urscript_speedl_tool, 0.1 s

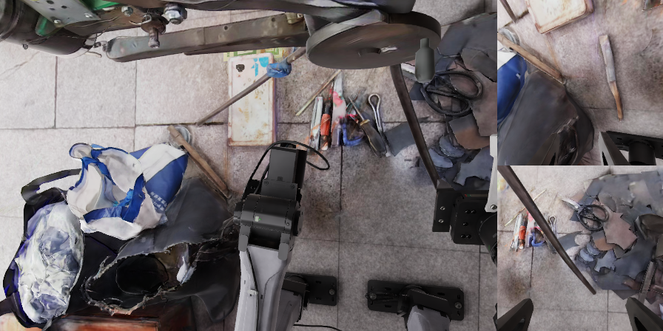R 172 546 -24, -2 87 49, 100 2 1, 92. L -173 662 -57, -40 91 5, 87 40 -28, 40. Camera 855, -30 96 1, 96 30 0

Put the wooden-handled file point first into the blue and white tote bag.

speedl(in_tool([0.000, 0.000, 0.000, 0.00, 0.00, 0.00]), a=5) # right
rq_move(0) # right
speedl(in_tool([-0.154, 0.109, 0.187, -0.52, 0.15, -0.47]), a=5) # left
rq_move(145) # left
